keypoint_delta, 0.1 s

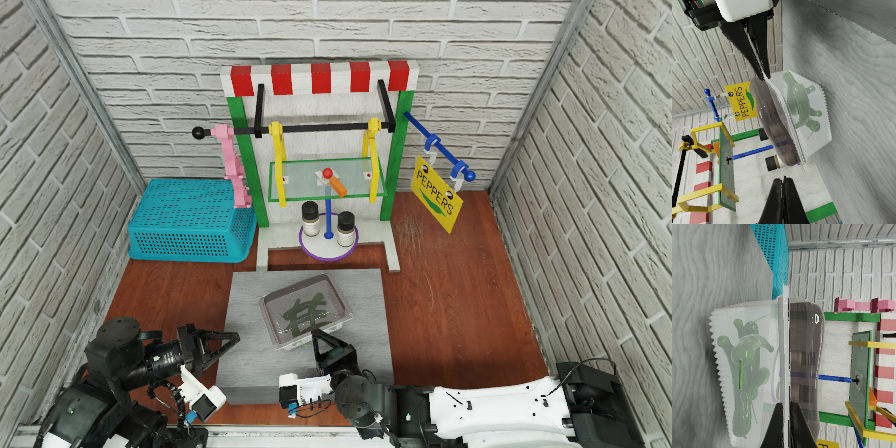R -30 687 274, -52 18 84, -9 -98 16, 5. L -188 670 261, 86 27 44, -29 96 -1, 0. Camera 903, 1 78 62, 100 -1 0

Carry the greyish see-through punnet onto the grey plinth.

R501499502507531494501503504 L500500500500500500500500500
